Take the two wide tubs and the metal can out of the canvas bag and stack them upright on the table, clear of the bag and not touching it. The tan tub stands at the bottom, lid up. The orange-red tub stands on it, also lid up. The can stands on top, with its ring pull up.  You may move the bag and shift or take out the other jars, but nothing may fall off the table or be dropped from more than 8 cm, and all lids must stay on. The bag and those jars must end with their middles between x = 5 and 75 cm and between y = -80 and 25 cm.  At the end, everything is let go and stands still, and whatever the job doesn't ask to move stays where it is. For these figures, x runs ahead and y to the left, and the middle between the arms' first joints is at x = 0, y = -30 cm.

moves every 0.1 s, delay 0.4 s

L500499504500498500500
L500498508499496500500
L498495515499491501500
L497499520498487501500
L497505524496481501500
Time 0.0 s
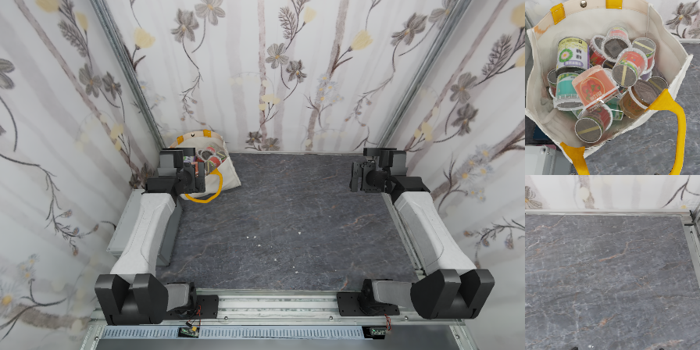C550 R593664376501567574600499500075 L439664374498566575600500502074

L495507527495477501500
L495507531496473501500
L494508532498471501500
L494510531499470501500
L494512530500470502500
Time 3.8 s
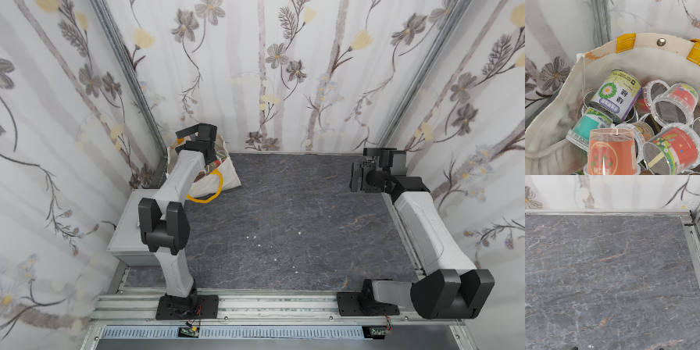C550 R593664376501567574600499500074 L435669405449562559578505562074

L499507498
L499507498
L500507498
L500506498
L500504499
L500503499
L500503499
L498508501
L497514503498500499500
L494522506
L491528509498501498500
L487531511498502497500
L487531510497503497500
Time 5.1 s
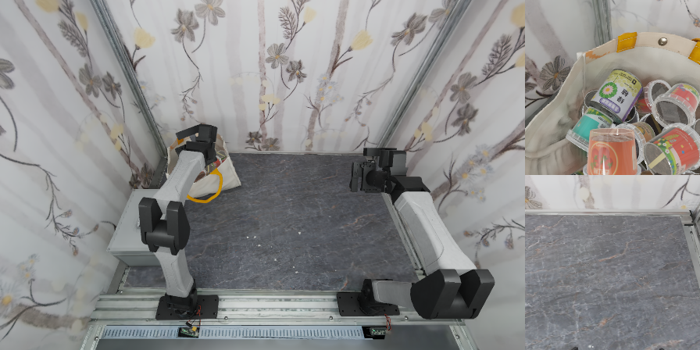C550 R593664376501567574600499500074 L435670405449562559578505562074

L492524506497504498500
L496521505497504498500
L498518505497504498500
L497517505498504498500
L496517504498503498500
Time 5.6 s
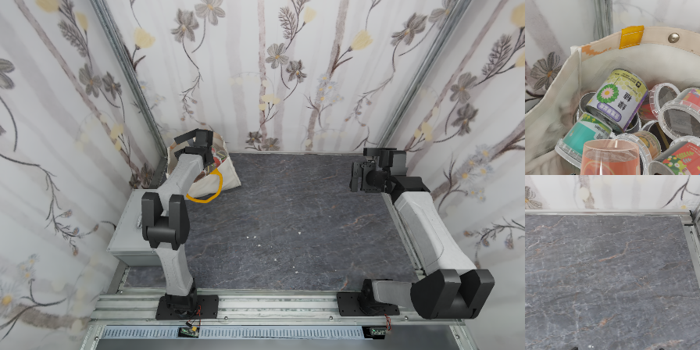C550 R593664376501567574600499500074 L430680410449563559577503564074

L499515502497504498500
L500514502497504498500
L500513502498504498500
L499512502498504498500
L501508501498504499500
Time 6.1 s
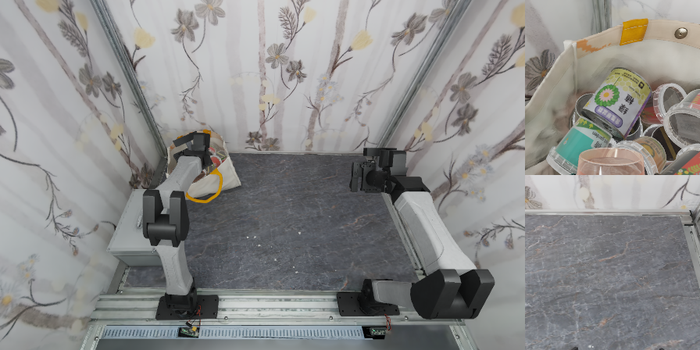C550 R593664376501567574600499500074 L428684412450563560578502563074

L502504500498503499500
L502503500498503499500
L502503500499503499500
L502502500499503499500
L502503500498503499500
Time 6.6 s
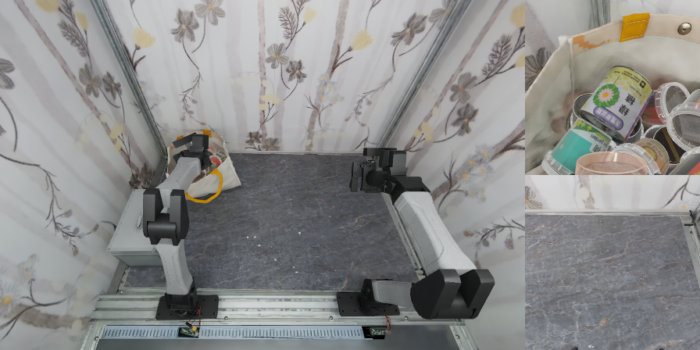C550 R593664376501567574600499500074 L427686413451563560578501562074

L502502500498503499500
L502502500499503499500
L502502500499503499500
L502503500498503499500
L502503500498503499500
L502502500499503499500
L502502500499503499500
L502503500498503499500
L502503500498503499500
L502502500499503499500
L502502500499502499500
L502502500499502499500
L502502500499503499500
L502502500499503499500
L502503500498503499500
L502503500499502499500
L502502500499502499500
L502502500499503499500
L502502500499503499500
L502503500498503499500
L502503500498502499500
L502502500499502499476
L502502500499502499476
L504502501499503498486
L505503501499503498487
L505503501499503498487
L505502501499503498490
L505503501499503498490
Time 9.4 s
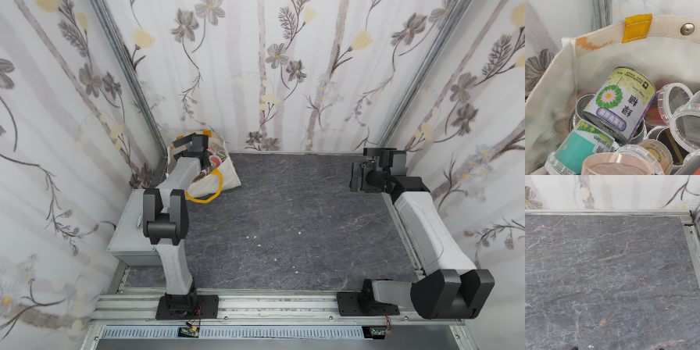C550 R593664376501567574600499500074 L426686413450563560578502563064

L505503501499503498490
L505502501499503498490
L505503501499503498490
L505503501499503498490
L505503501499503498490
L505503501499503498490
L505503501499503498490
L505502501499503498490
L504502501499503498490
L503502501499502498490
L504502501
L504502501
L504502501
L504502501
L503502501
L503501501
L503501500
L503501501
L502501501
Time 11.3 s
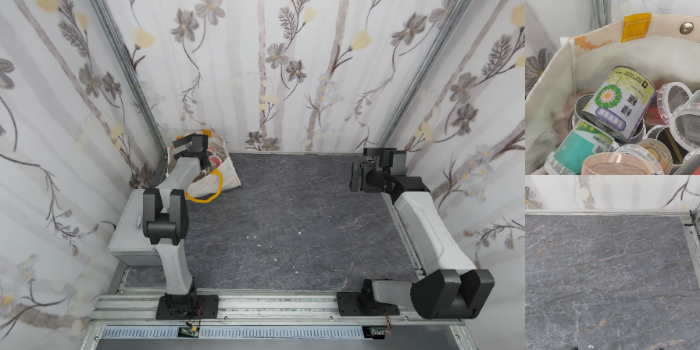C550 R593664376501567574600499500074 L427686413451563560578502562064

L502501500
L502501501
L502501500
L503501501
L503501501
L502489503501501499490
L502478505503501499490
L504463505505501499490
L505449505508501499490
L509433505510500500490
L513423502511500499490
L521415500513500498490
